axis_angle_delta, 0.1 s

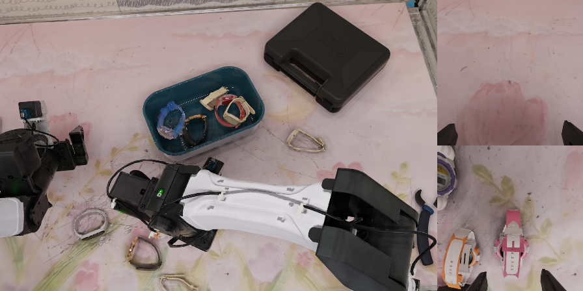R 168 23 65, 12 -6 -99, -47 -89 -1, 45. L 380 304 61, 86 2 -52, 3 -100 1, 89. Camera -20 -24 813, 42 -1 -91, -6 -100 -2

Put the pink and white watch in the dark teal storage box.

right position: 0.7 0.0 -2.9; rotation: -0.11 0.09 -0.99 1.4; gripper: 4.5
